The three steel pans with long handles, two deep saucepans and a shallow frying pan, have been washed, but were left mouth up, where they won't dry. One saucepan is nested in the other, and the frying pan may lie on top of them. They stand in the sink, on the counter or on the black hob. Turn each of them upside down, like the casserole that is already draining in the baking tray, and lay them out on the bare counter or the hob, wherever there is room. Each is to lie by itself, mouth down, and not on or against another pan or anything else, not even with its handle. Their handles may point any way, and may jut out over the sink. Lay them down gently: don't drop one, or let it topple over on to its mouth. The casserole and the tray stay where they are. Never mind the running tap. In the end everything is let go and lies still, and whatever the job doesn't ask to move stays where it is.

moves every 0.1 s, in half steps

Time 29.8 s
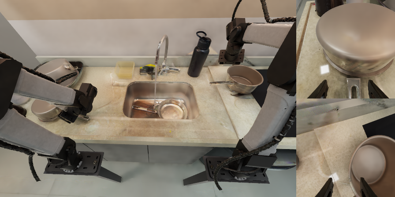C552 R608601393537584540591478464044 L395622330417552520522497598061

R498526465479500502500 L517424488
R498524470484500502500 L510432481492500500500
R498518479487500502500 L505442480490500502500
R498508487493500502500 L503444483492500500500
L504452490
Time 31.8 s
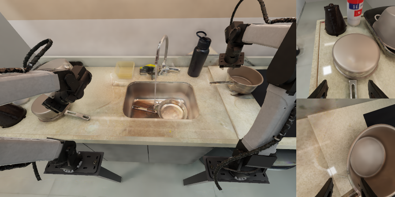C552 R607604389536588532591475466044 L397599328416551519522500598061

hold
hold
hold
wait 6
R516524510503500497500
R530550521503500494500
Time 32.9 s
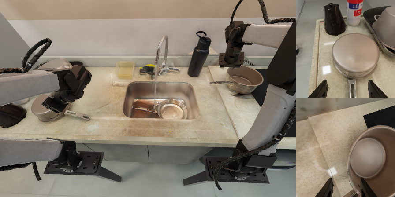C552 R608604390536587534591476466044 L397599328417552519522500598061

R530552518501500493500
R530568512
R527566509
R524554510
R523548505
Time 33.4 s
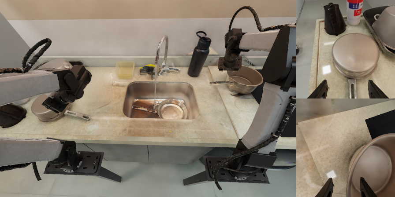C552 R613613394538586535590475466044 L397599328417552519522500598061

R514536497496500499490
R508526494496500499490
R504520490496500499494
R503520489
R503522486494500500500
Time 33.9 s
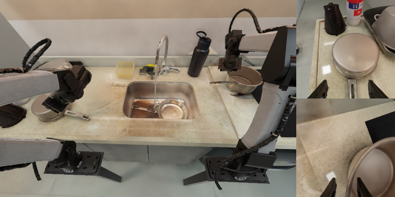C552 R614615396538585536590474465035 L397599328417552519522500598061

R503522486494500500500
R503520486494500500466
R501510493497500500466
R500504497499500501486
R493506499499500504493
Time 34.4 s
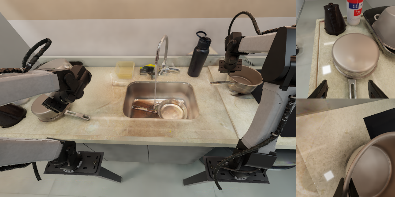C552 R615616394540585534589471466009 L397599328417552519522500598061

R494506500499500504492
R494506500499500504492
R500484503500500494492
R506460506500502483492
R506432503500502477492 L509496503501502496500
R507402501500504472492 L518490504501506490500
R510380501502504469492 L524486507501508487500
R493366499511502477493 L527484501498508484500
R483354495520502483493 L528486497497508483500
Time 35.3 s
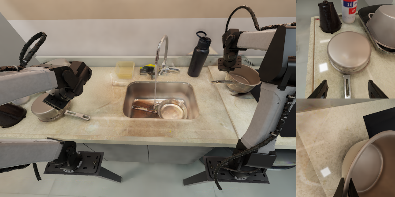C552 R613613392542586529589467469008 L400597330420556523525496597061

R474344486525504488493 L530488495495508482500
R484348490528506488493 L521494493496506487500
R474346489532504495493 L522492491496506485500
R466350484534504499493 L528490491495508482500
R459352477534502502493 L534484494497508480500
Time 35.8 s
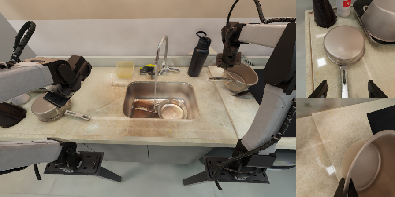C552 R603603389535588532591475468008 L406593331428564528531493595061

R446358470535502506493 L535482495498510479500
R440366467536500509493 L535484495495510479500
R440376467534502511493 L534486494495510479500
R437384467536502512493 L537484494495510479500
R436388469537502514493 L539486494495512479500
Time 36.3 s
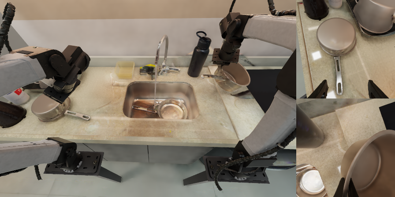C552 R588595381521590539594492468008 L413588332439572533536487593061

R436392469538502515493 L539486494495512479500
R434392473538502518493 L537484494497512477500
R433394474541502521493 L537484494495510476500
R432398476541502521493 L538484495495512476500
R429402476543502522493 L541484495494514477500
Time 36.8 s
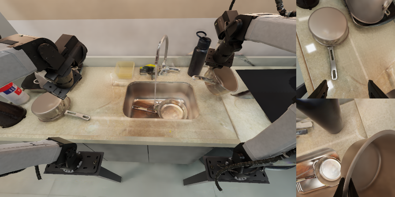C552 R573590371507590544595508469008 L420584333452579538539481590061

R428400480546504525493 L541486495495514479500
R426400487549504527493 L541484495495514479500
R425400489549504530493 L541484495495514479500
R423402490550504532493 L541482495495514479500
R421404490550504535493 L542482496495514479500
